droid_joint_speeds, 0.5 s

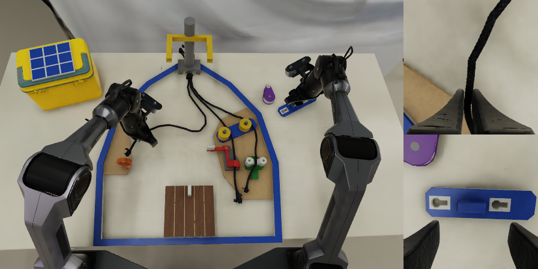R joints -9 133 -113 -2 65 -33, 505 -365 89, 19 -7 -98, 42 -90 15, 61. L joints -20 119 -85 -1 64 23, 371 166 66, -1 1 -100, -66 -75 0, 6. Camera 9 14 857, 42 -5 -90, -2 -100 5

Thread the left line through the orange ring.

[0.00, 0.00, 0.00, 0.00, 0.00, 0.00, 0.38, -0.02, -0.12, 0.21, 0.00, -0.09, -0.02, 0.98]
